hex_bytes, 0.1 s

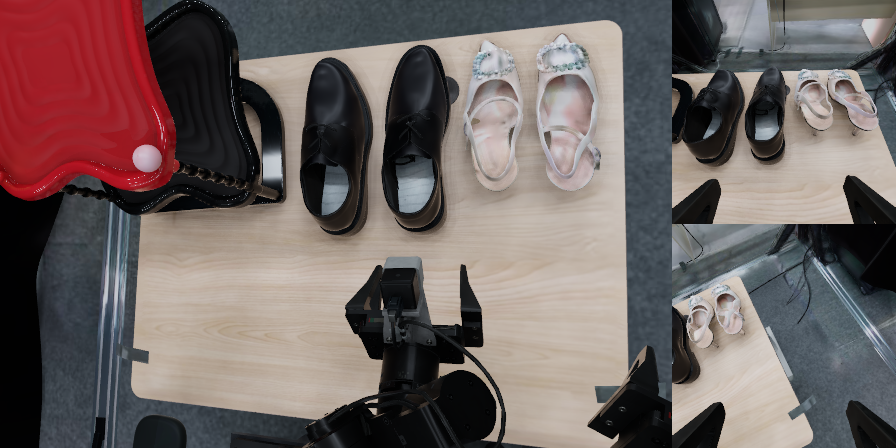R 115 536 -84, 24 75 61, 88 10 -46, 91. L -132 640 6, -1 53 85, 100 5 -1, 91. Camera 867, -34 94 10, 94 34 0

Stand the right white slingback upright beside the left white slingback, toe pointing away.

done
